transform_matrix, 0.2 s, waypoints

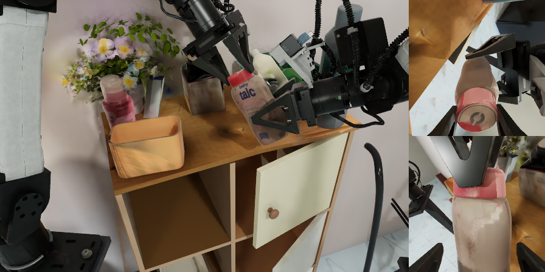R 262 -24 105, 8 94 -34, 94 -18 -27, 86. L 287 22 167, -24 -56 -79, -20 -77 60, 45. Camera -243 2 428, 79 13 -60, 12 -99 -6
right matrix: 0.318 0.944 0.083 0.262 0.295 -0.182 0.938 -0.024 0.901 -0.274 -0.337 0.105; gripper: 0.086
left matrix: 0.950 -0.197 -0.242 0.287 -0.302 -0.774 -0.556 0.022 -0.078 0.602 -0.795 0.167; gripper: 0.045

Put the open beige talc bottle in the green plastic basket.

right matrix: 0.284 0.954 0.093 0.268 0.278 -0.175 0.945 -0.016 0.918 -0.242 -0.315 0.114; gripper: 0.087
left matrix: 0.951 -0.201 -0.236 0.288 -0.302 -0.771 -0.560 0.022 -0.070 0.604 -0.794 0.171; gripper: 0.000
